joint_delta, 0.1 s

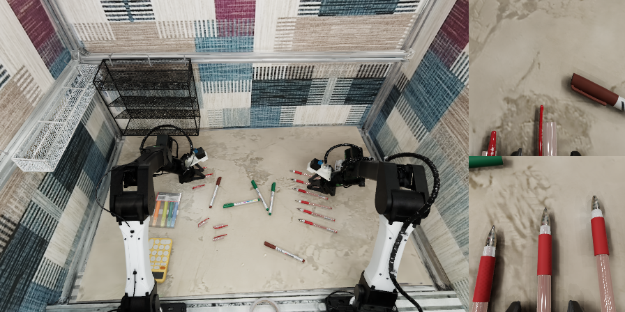R joints -9 123 76 -28 -47 -72, 434 -254 13, 27 69 -67, 93 -37 0, 32. L joints 0 134 99 -40 47 70, 488 183 33, 17 -73 -67, -97 -23 0, 32. Camera -113 56 880, 63 -1 -78, -3 -100 -1

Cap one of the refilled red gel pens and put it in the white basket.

R501501501495507498501 L494509483532496487501
